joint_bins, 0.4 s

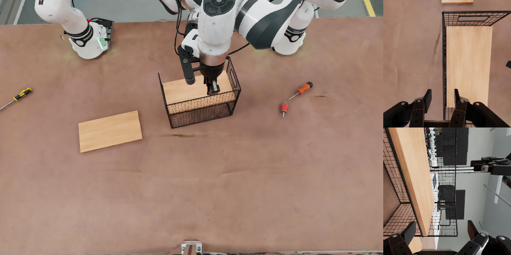R joints 84 36 12 -109 -79 76 58, 240 -2 215, 97 -22 -3, 3 -1 100, 89. L joints -36 10 -12 -101 2 111 29, 429 82 315, 0 -2 -100, -98 -21 1, 45. Camera 858 30 1040, -36 -1 -93, 1 100 -2

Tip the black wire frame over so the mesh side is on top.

129 130 127 129 128 126 129 254 128 129 128 130 128 128 128 126
